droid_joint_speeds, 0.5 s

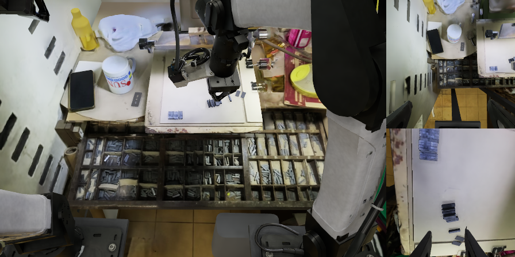R joints 26 112 81 -50 -2 -74, 353 -45 61, 13 12 -98, 97 18 15, 38. L joints 13 76 98 -85 7 12, 271 275 317, 47 0 -88, 1 -100 0, 92. Camera -88 -20 556, 55 4 -83, 4 -100 -2

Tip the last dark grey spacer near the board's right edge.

[0.01, 0.07, -0.06, 0.11, 0.01, 0.00, 0.59, 0.00, 0.00, 0.00, 0.00, 0.00, 0.00, 0.00]
